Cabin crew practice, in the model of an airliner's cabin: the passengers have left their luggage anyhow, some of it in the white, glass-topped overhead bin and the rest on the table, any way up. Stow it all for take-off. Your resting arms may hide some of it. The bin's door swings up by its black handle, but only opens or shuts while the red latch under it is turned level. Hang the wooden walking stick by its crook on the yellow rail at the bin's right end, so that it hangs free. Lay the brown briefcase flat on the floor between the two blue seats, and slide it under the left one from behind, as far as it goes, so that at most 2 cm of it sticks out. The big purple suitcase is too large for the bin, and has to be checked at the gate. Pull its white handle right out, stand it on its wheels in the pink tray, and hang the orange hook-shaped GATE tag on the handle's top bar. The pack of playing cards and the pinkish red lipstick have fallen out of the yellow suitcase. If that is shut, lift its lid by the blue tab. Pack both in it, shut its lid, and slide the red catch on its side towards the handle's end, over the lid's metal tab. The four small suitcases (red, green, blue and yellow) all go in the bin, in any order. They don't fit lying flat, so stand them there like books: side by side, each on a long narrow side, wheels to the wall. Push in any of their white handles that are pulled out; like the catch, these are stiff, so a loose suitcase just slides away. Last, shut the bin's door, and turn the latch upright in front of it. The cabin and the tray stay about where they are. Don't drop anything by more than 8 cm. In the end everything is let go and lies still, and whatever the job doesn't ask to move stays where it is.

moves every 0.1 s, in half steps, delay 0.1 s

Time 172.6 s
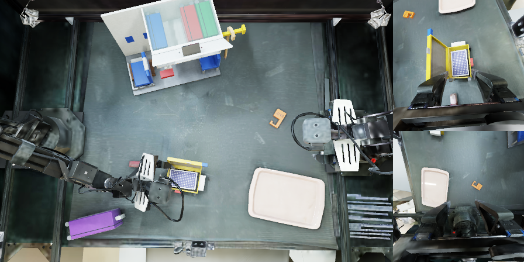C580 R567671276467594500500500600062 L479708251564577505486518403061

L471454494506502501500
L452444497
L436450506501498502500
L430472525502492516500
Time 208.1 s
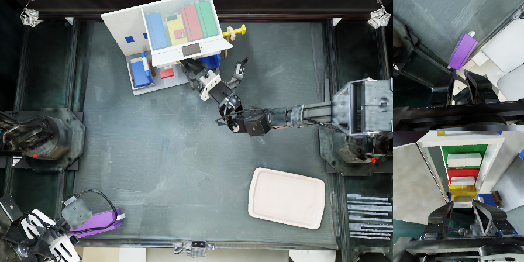C580 R484674331437497578498600502046 L416683217500600500572500431020

R497496492
R498496494
R498496494
R499496496
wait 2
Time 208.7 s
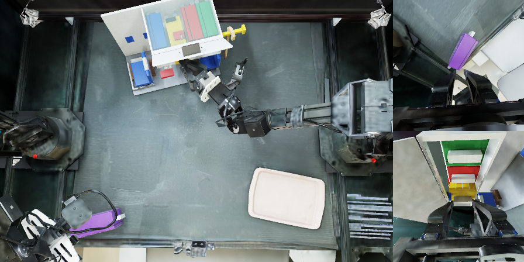C580 R484674330437497577498600503046 L416683217500600500572500431020

hold
hold
R500498500498500501514
R500498503498500501509
R500498503498500501505
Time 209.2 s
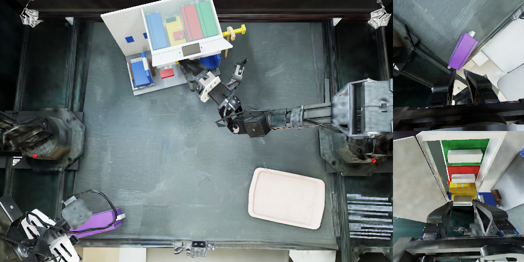C580 R484674329436497577499600503051 L416683217500600500572500431020

hold
R502498503
hold
R507496475
R514498454
R510496451
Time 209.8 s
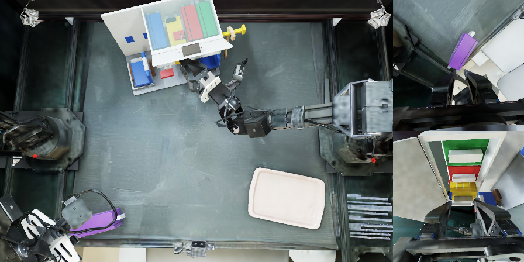C580 R484673328437497577498600502054 L416683217500600500572500431020

R512506475
R516510498
R517510507
R517508507
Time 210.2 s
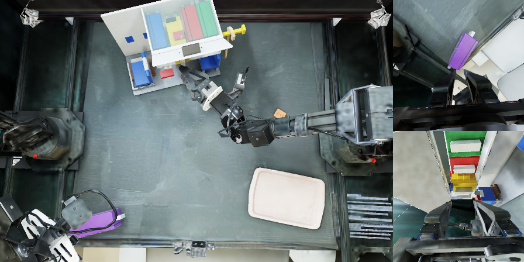C580 R485673323436497577497600502054 L416683217500600500572500431020

R515506507499502498462
R512506506500502500462
R509506506500502500476
R507506507500502497494
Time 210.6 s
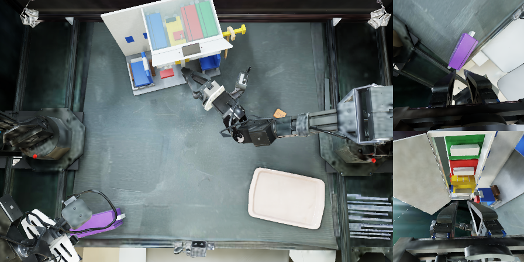C580 R486673323436497577497600502020 L416683217500600500572500431020

R506508505
R506508505
R506506505
R502504516
